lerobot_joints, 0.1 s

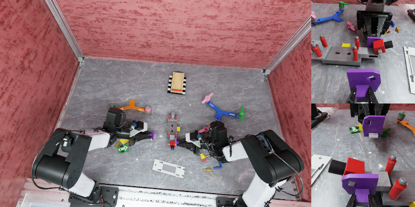R joints 22 113 28 48 -64 -35, 243 -47 36, -1 96 -27, 100 1 1, 15. L joints -11 99 30 18 66 46, 260 97 66, 7 -94 -33, -100 -9 3, 15. Camera 25 54 827, 47 3 -88, 8 -100 1
{"right_j1.pos": 21.6, "right_j2.pos": 113.3, "right_j3.pos": 27.9, "right_j4.pos": 48.3, "right_j5.pos": -64.3, "right_j6.pos": -35.0, "right_grip.pos": 16, "left_j1.pos": -11.4, "left_j2.pos": 98.6, "left_j3.pos": 30.2, "left_j4.pos": 17.8, "left_j5.pos": 66.0, "left_j6.pos": 46.2, "left_grip.pos": 16}

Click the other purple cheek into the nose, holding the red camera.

{"right_j1.pos": 21.6, "right_j2.pos": 113.3, "right_j3.pos": 27.9, "right_j4.pos": 48.3, "right_j5.pos": -64.3, "right_j6.pos": -35.0, "right_grip.pos": 0, "left_j1.pos": -14.2, "left_j2.pos": 101.6, "left_j3.pos": 26.9, "left_j4.pos": 41.1, "left_j5.pos": 69.2, "left_j6.pos": 35.2, "left_grip.pos": 0}
